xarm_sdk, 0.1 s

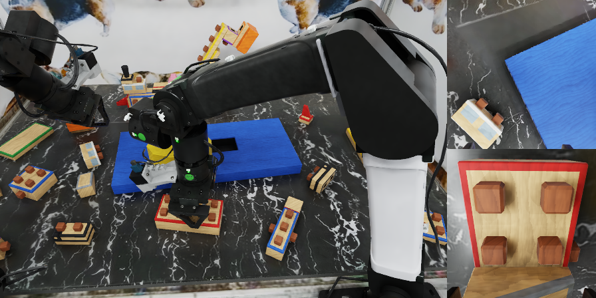R 187 -6 50, -1 -2 -100, 98 -17 -1, 83. L 363 219 140, 50 -25 -83, -36 -93 6, 57. Camera -158 -35 505, 74 -4 -67, -6 -100 0
right.set_servo_cartesian([187.3, -6.0, 50.1, -179.5, 1.3, 80.1])
right.set_gripper_position(761)
left.set_servo_cartesian([363.1, 219.1, 139.8, 175.6, -33.5, -18.8])
left.set_gripper_position(522)

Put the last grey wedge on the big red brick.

right.set_servo_cartesian([188.2, -5.0, 84.9, -179.7, 1.0, 80.1])
right.set_gripper_position(770)
left.set_servo_cartesian([347.6, 228.7, 132.4, 182.2, -25.9, -31.2])
left.set_gripper_position(606)
